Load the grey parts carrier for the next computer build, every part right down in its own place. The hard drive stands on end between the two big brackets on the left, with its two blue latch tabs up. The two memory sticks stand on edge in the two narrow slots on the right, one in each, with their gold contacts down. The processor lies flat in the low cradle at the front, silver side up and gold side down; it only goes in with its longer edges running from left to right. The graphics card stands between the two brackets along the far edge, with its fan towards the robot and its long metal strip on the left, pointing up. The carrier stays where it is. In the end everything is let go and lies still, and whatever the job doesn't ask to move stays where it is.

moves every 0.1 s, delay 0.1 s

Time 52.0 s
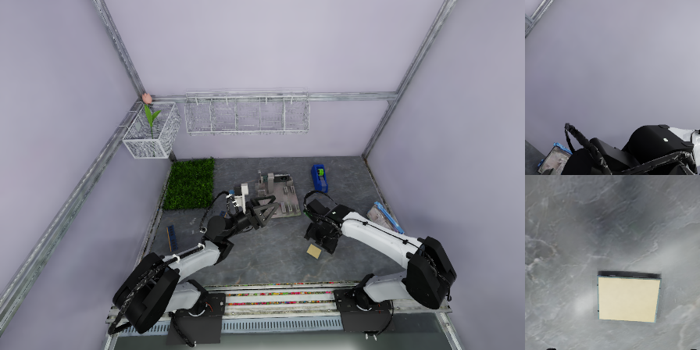C550 R555704328496600502584504446073 L511639340585463538509438422065

R504504495497501497500 L498498485500507498500
R503502497 L499499486500506498500
L499500488500505499500
L498502491500503500500
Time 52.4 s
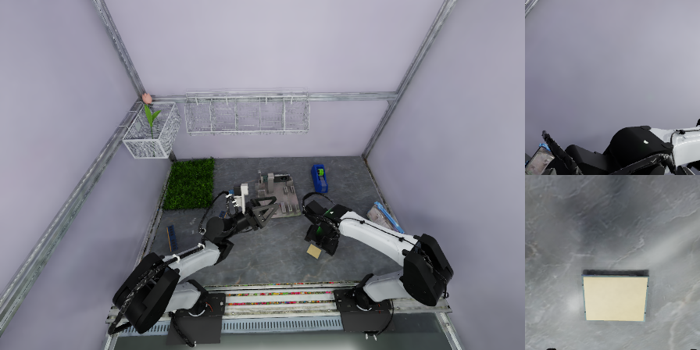C550 R556705326499600499584500445073 L511637338585460534503438421065

L498504493
L498505494
L498505494
L498505494
L498504495
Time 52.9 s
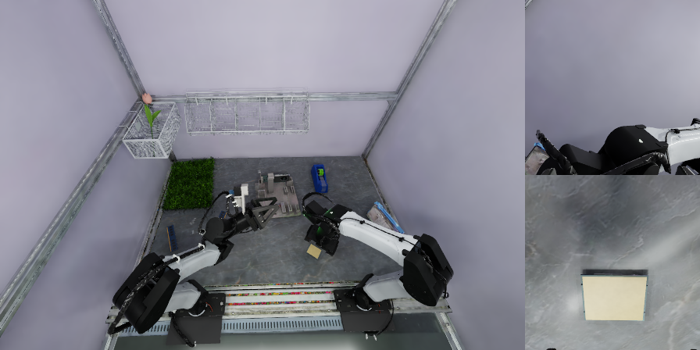C550 R556705326499600499584500445073 L511638337586460533501438422065

L498502496
L499501498
hold
hold
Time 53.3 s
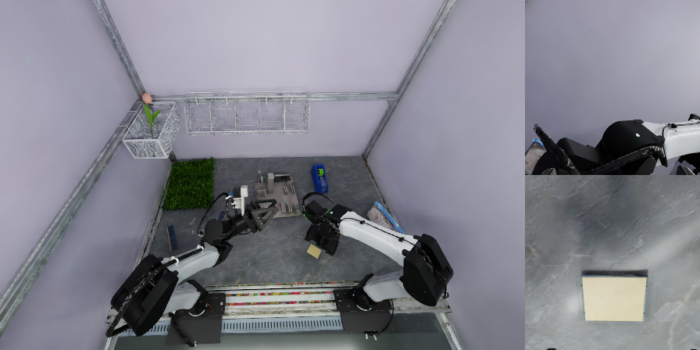C550 R556705326499600499584500445073 L511638336586461532501438422065

hold
R500512499
R500521499
R499526499
R497525501
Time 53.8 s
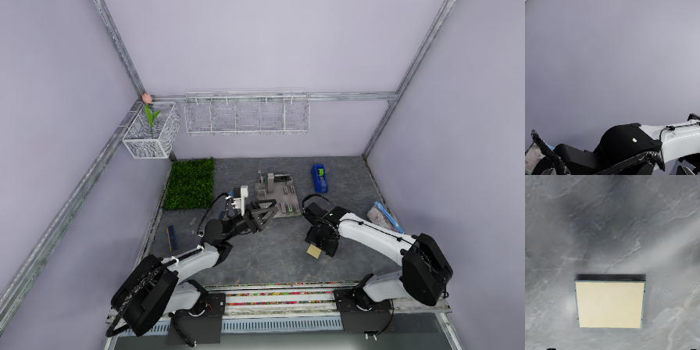C550 R557710325501600498584498446073 L511638336586461532501438422065

R496521503
R496518503
R497515503
R497511503
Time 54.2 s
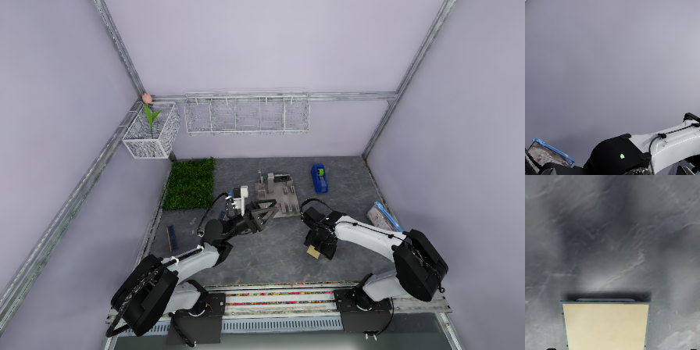C550 R557715325500600498584499446073 L511638336586461532501438422065

R498510502
R498510502
R499512501
R500513500
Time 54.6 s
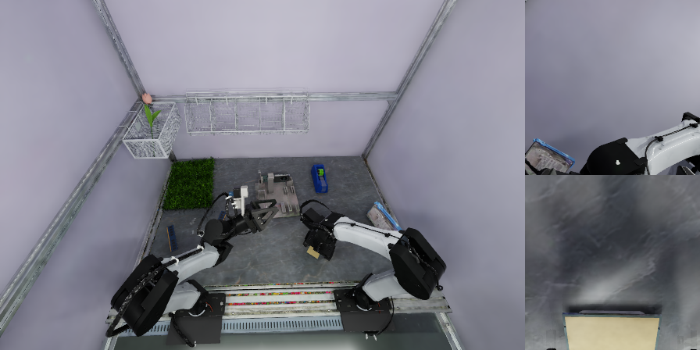C550 R556718325500600499584500446073 L511638336586461532501438421065

R500510500
R500506500
R499503501
R500503500
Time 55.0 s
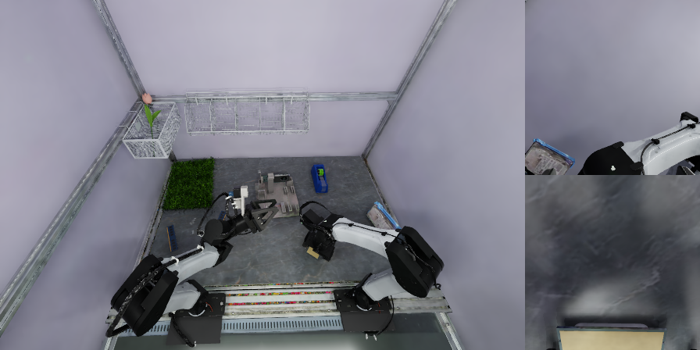C550 R556719325499600499584500446073 L511638336586461532501438421065

R500503500
R500503500
R500503499
R501502499
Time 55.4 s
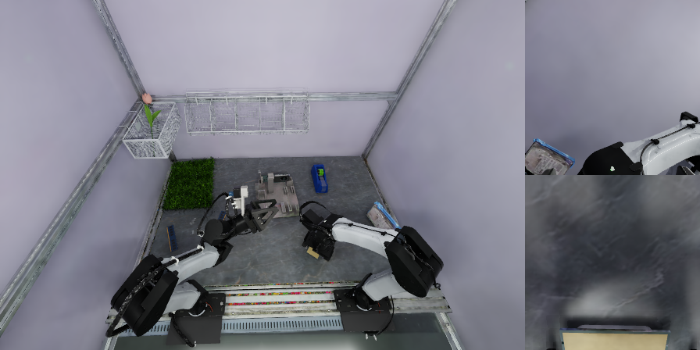C550 R556719326499600499584500446073 L511638336586461532501438421065

hold
R500501500500501500460
R500501500500501500460
R500501500500501500460
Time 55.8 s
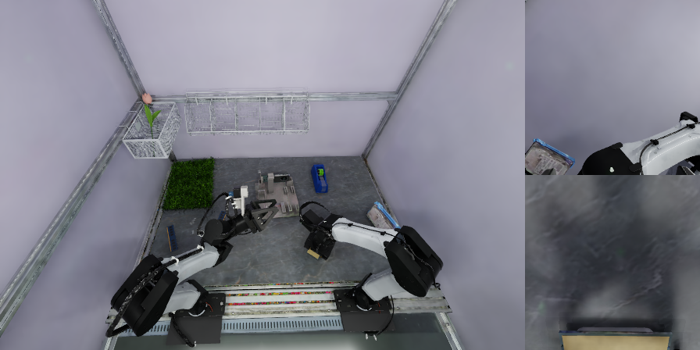C550 R556720325500600499584500445053 L511638336586461532501438421065

R500500500500500500460
R500501499500500500460
R500501499500500500460
R500501500
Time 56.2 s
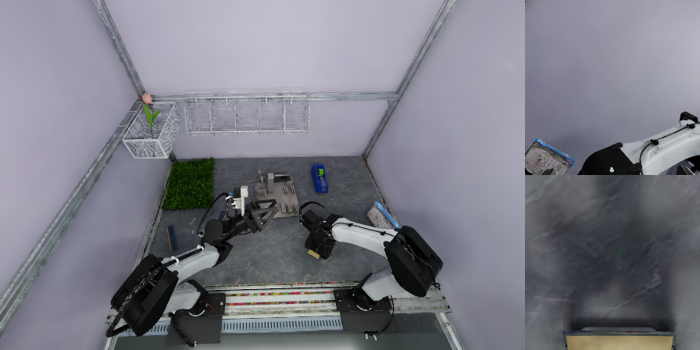C550 R556720325500600499584500445051 L511638336586461532501438421065

R501501499
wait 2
R501491499
R500481499
R497465501500500503490
R494451503500500506490
R488443506501500512490
R486444503499499516490
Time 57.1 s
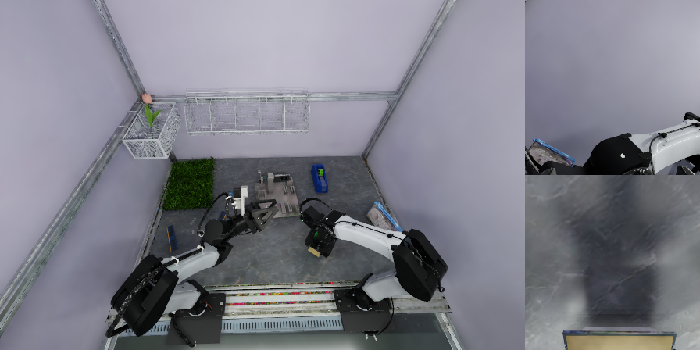C550 R554710327496600500583504445051 L511638336586461532501438421065

R485447502497498521490
R482448502496497524490
R478447503496496527490
R474445503497495529490
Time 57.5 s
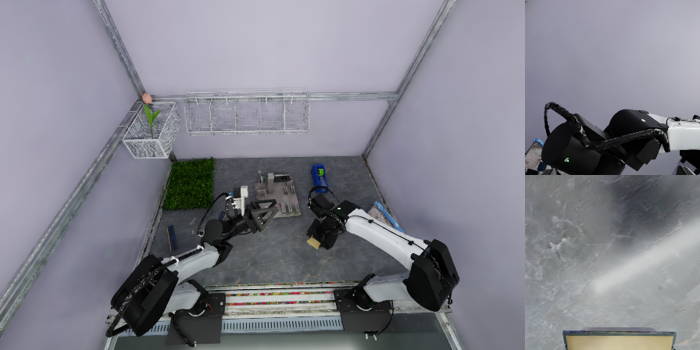C550 R551698329480598499581516443051 L511638336586461532501438421065

R472444503498495531490
R472442502499495532490
R471440503499495532490
R471438504500495533490
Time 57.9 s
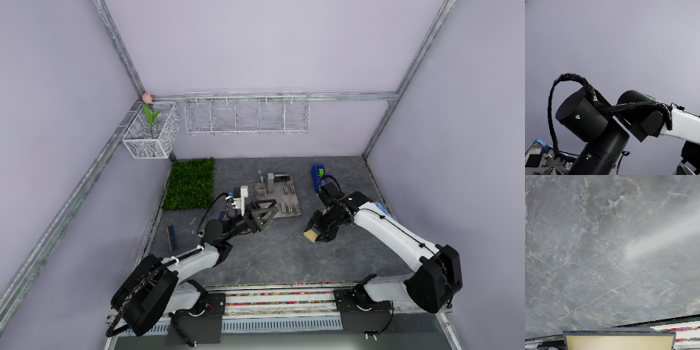C550 R545685331457590494575533443051 L511638336586461532501438421065

R471437504501496533490
R471438504500496533490
R471437504500496534490
R471434506501496534490
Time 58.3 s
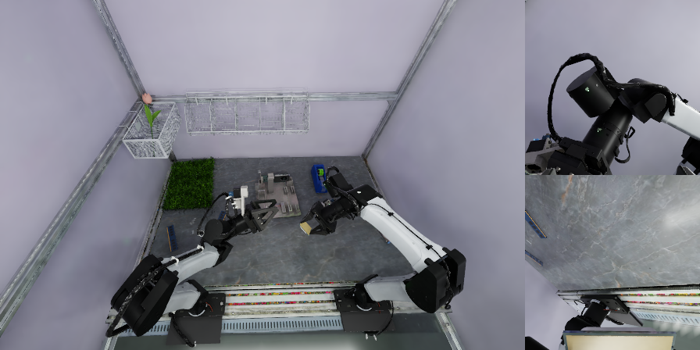C550 R538672333435575492565550442051 L511638336586461532501438421065

R472434508501497535490
R472433509501497535490
R473433510502497535490
R474431510503497534490
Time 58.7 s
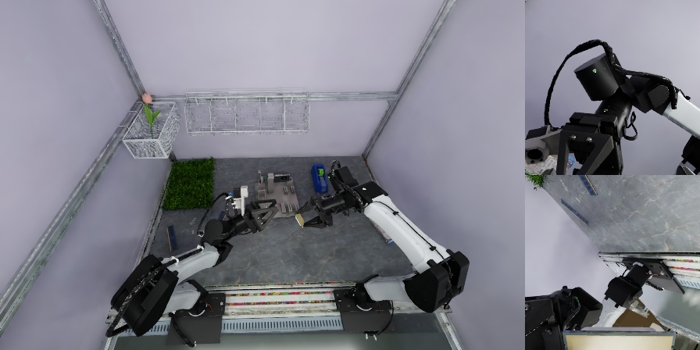C550 R530657335415552489547564439051 L511638336586461532501438421065

R477432510504497533490
R479433507504497532490
R482438503505496529490
R485440501505495527490
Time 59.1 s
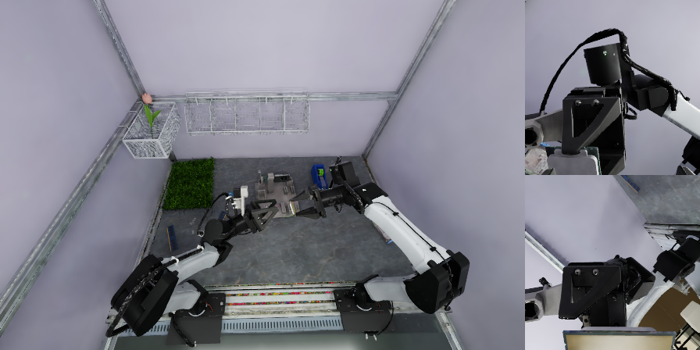C550 R524647339406532491530571437051 L511638336586461532501438421065

R490449498507495521490
R494460495507495515490
R498468492508495510490
R500473490508495508490
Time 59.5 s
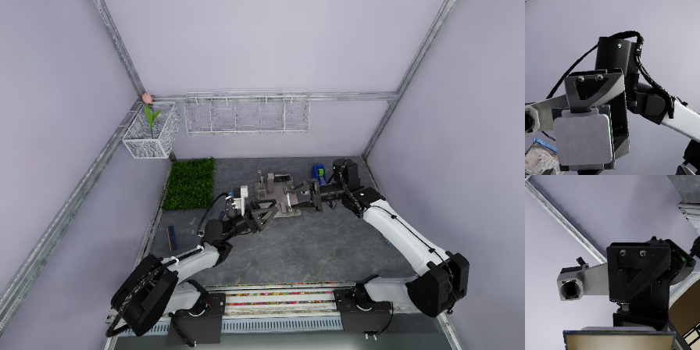C550 R521639342402518492519573435051 L511638336586461532501438421065

R501477490508495507490
R501478489508495506490
R501482491508496505490
R501488494505497503490
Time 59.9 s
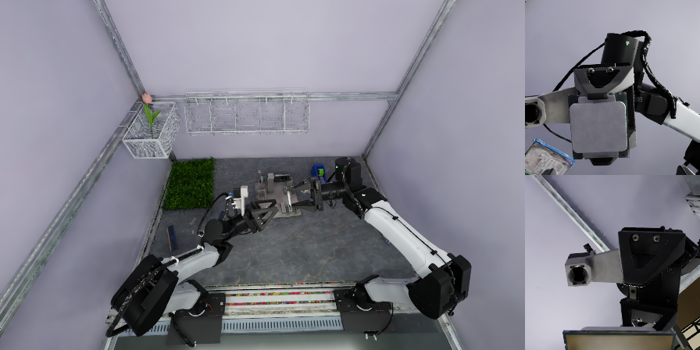C550 R521635340402514490517576438051 L511638336586461532501438421065

R500494498503499502490
R500498500
hold
hold
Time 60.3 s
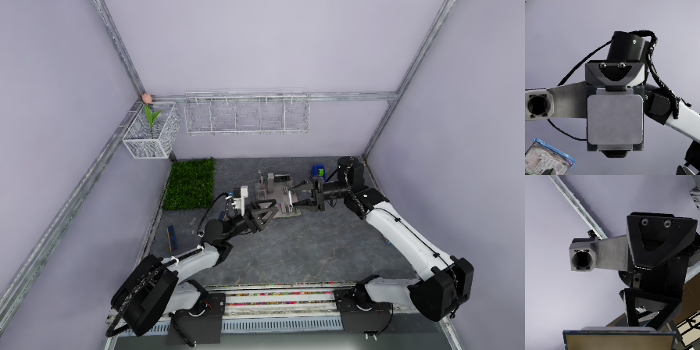C550 R521633339401512488517579441051 L511638336586461532501438421065

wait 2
L510495504
L517491506500500501500
R500502501 L519489507
R500502501 L517486510501498501500
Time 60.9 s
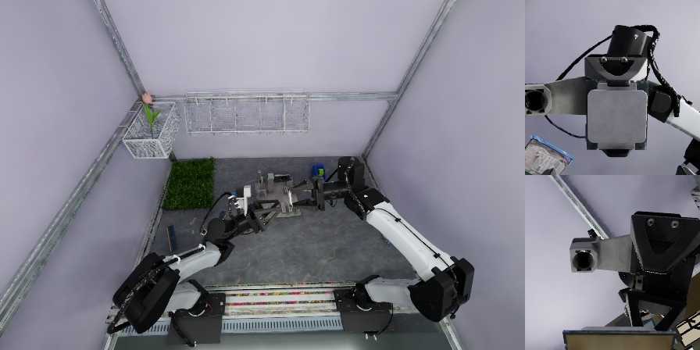C550 R521632339401512488516579441051 L514638336587462530500438422065

R500502501 L514489511501497501500
R500502501 L514490511501497501500
L512492510
L510492509
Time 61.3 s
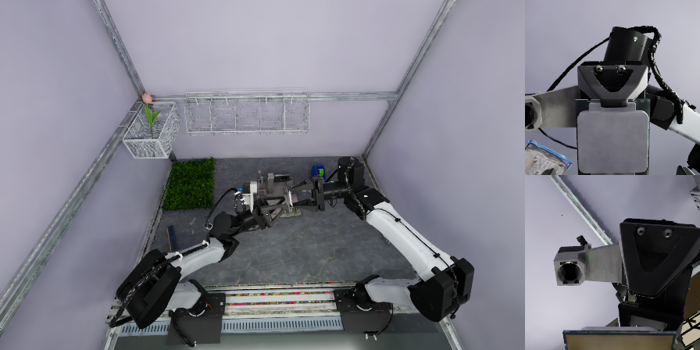C550 R521633339401512488516579441051 L518636337588463530501438421065

L509491508
L509490508
L510489507
L508490507
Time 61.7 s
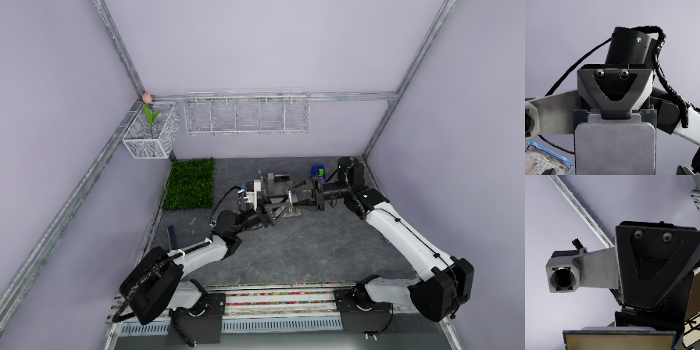C550 R521633339401512489516579441051 L521635338588463530501438421065

L506492506
L503493506
L502493505
L502493504
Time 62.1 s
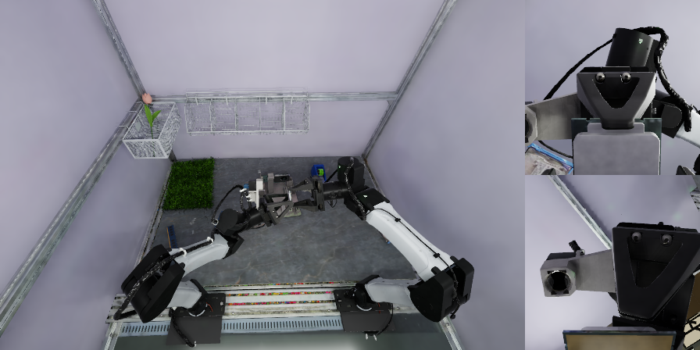C550 R521633339401512489516579441051 L522634339588463531502438421065

L502493504
L501494503
L501497502
hold
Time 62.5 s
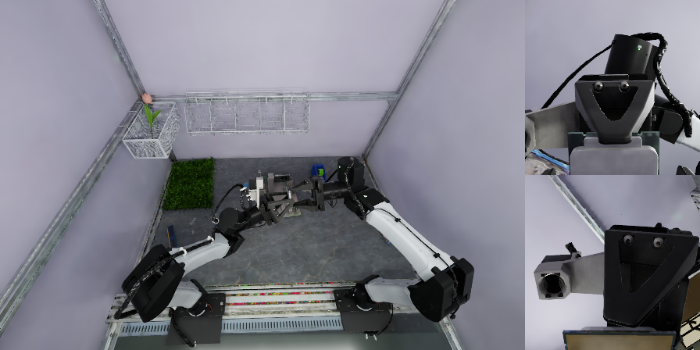C550 R521633339401512489516579441051 L523633340587462531502439421065

hold
hold
hold
L500499500500501500460
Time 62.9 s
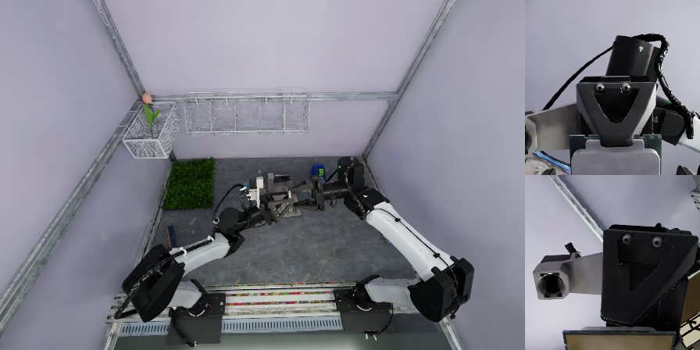C550 R521633339401512489516579441051 L523633340587462532503439421065

L500499500500500500460
L500500500500500500460
L500500500500500500460
L500500500500500500460
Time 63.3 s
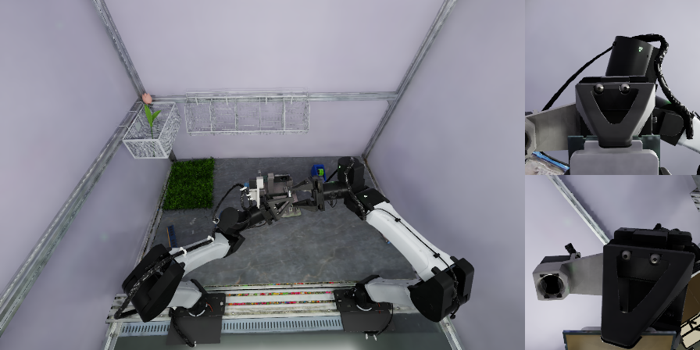C550 R521633339401512489516579441051 L523633340587462532503439421043

L500500500500500500460
R500500500500499500523
R500500500500499500523
R500500500500499500520
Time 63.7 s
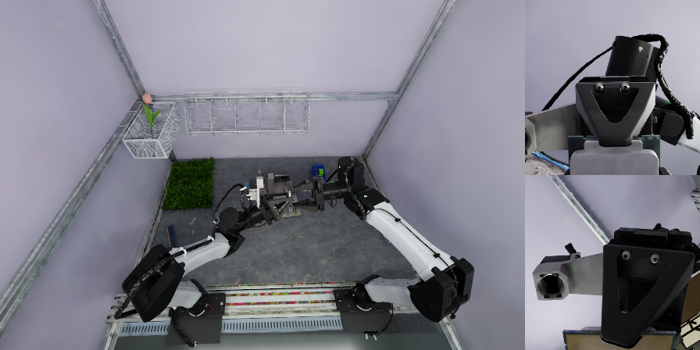C550 R521633339401512489516579441062 L523633340587463532503439421043

hold
L499498499
L499498499
R508498502501500500500 L497502500501501501490
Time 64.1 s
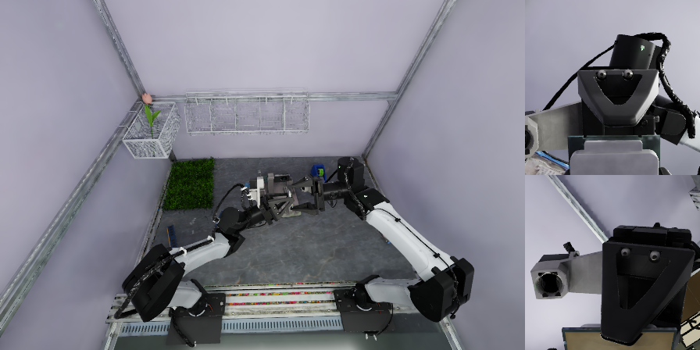C550 R521633339401512488517579440072 L523633340587463532503438421043

R516498504 L495505500501501503490
R524500506504501497500 L496513503502503508490
R530502508506502496500 L497521506503504512490
R528510508508502492500 L502529510504506518490
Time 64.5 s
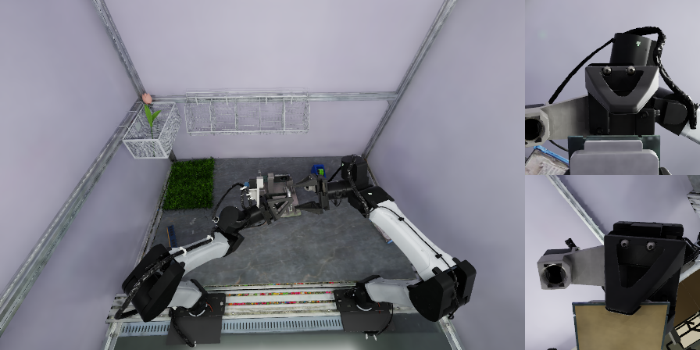C550 R526632340401513490517580443072 L522635341588466532505439421043

R525521507509502490500 L508534512505508522490
R525529507510501486500 L512539514505510526490
R527533508512502483500 L512543514505510528490
R531534510514502480488 L510546514505511528490
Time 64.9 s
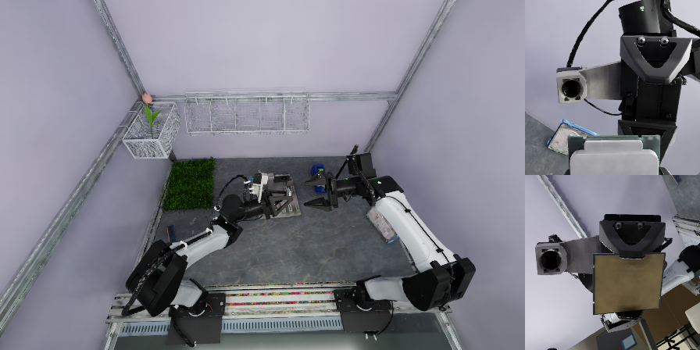C550 R534635344403522494522584451072 L524642347595482526513445418043

R534536509515502478488 L509548513505511529490
R537537508515501477493 L506549513504511528490
R540538508515500476500 L504549511503510528490
R530529504510499481500 L501538504502508521490
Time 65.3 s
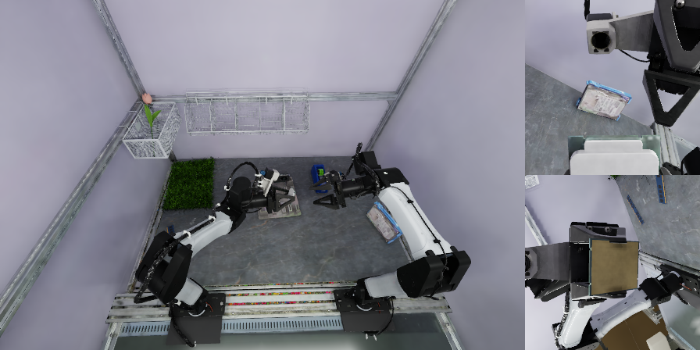C550 R543644348408540502537586465061 L527652354598507519520454413043

R531527504509498481500 L499538504501508520490
R534527504509497480500 L498538505501508521490
R531523505507498483500 L498531506501507517490
R534525504507497481500 L496533506501507518490
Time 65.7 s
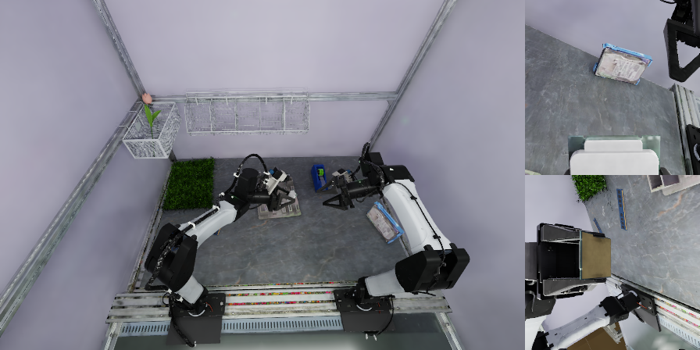C550 R552651350416555507552582475061 L529661358596526513523462410043

R536527503507496480500 L495536506501507520490
R534523503505497482500 L495531507501506517490
R537524503505496481500 L493533508502506518490
R540525503504495480500 L491535508501506520490
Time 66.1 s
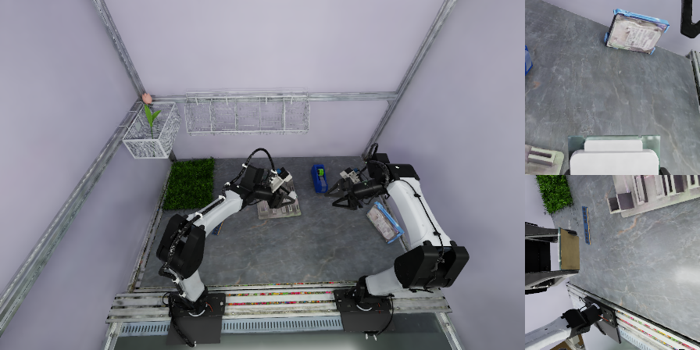C550 R562657352426567510565574484061 L529668361591541509523469408043

R538523503504495482500 L492531508501505518490
R541523502503494481500 L490532508501505519490
R542523501503493480500 L488534506501505520490
R541522500502494481500 L490532507501505519490
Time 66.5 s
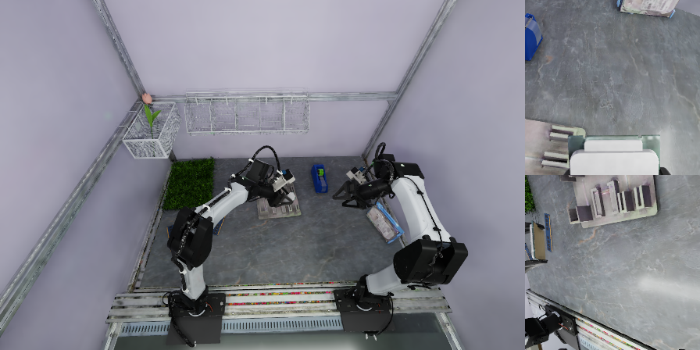C550 R572662354437577512577564492061 L529676366583555507523477406043

R543522499501493481500 L489533507500505520490
R545523499501492481500 L488534505500505520490
R545522499500492482500 L488532505500505519490
R547522499499492482500 L487532504499505520490
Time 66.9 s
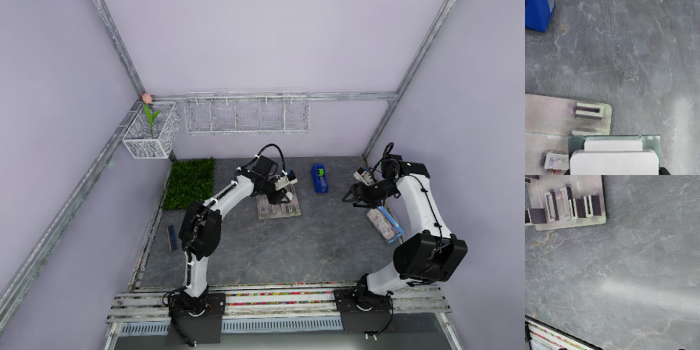C550 R584668355451586513587550500061 L527683371572569507523485404043

R547521499499491481500 L488532504499506520490
R548520499499491481500 L489531504499506520490
R549520499499490482500 L488532502499506520490
R551519499499490482500 L487533501499505520490
